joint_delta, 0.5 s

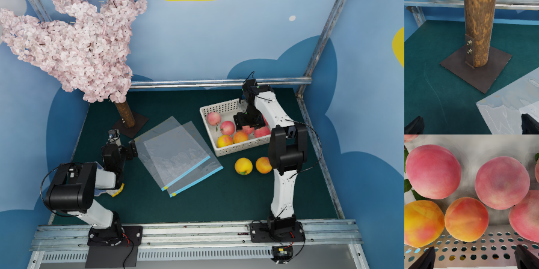R joints 9 117 104 -71 -4 -1, 412 -225 119, 9 8 -99, 18 -98 -6, 77. L joints 0 89 18 49 -7 -2, 374 326 76, 92 12 -38, 13 -99 -1, 91. Camera -194 -35 966, 56 0 -83, -2 -100 -2

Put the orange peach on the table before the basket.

R505503511471487475501
